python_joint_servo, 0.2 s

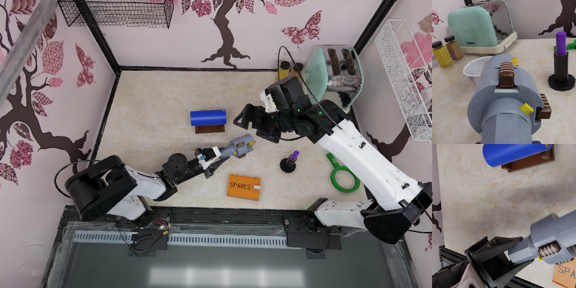R joints 40 74 80 -56 -15 52, 237 -57 282, 31 59 -75, -2 -78 -62, 94. L joints -49 83 9 68 10 13, 207 17 144, 50 -86 -11, -85 -47 -22, 34. Camera -130 20 875, 46 3 -89, 3 -100 -2
right.servo_j([0.704, 1.299, 1.392, -0.973, -0.269, 0.903])
right.gripper.move(0.094)
left.servo_j([-0.856, 1.445, 0.164, 1.182, 0.176, 0.226])
left.gripper.move(0.034)

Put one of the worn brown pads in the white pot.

right.servo_j([0.764, 1.392, 1.509, -1.116, -0.097, 1.155])
left.servo_j([-0.895, 1.491, 0.213, 1.221, 0.072, 0.133])
left.gripper.move(0.000)
